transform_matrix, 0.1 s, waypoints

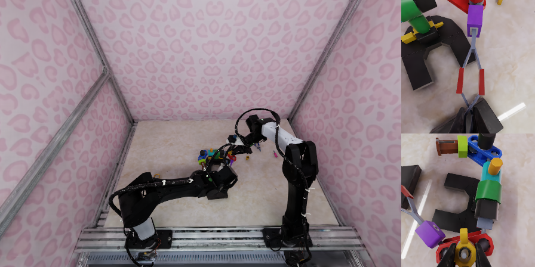R 383 -103 122, -10 66 -74, 98 17 2, 21. L 236 -29 93, 53 -28 -80, -47 -88 0, 10. Camera -133 67 872, 66 0 -75, -1 -100 -1
right matrix: -0.146 0.984 -0.099 0.383 0.728 0.175 0.663 -0.103 0.670 0.025 -0.742 0.122; gripper: 0.021
left matrix: 0.707 -0.467 0.531 0.236 -0.375 -0.884 -0.279 -0.029 0.600 -0.001 -0.800 0.093; gripper: 0.010

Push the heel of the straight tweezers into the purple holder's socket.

right matrix: -0.141 0.984 -0.112 0.380 0.730 0.180 0.660 -0.102 0.669 0.011 -0.743 0.122; gripper: 0.000
left matrix: 0.706 -0.454 0.543 0.228 -0.361 -0.891 -0.276 -0.033 0.609 -0.002 -0.793 0.082; gripper: 0.000
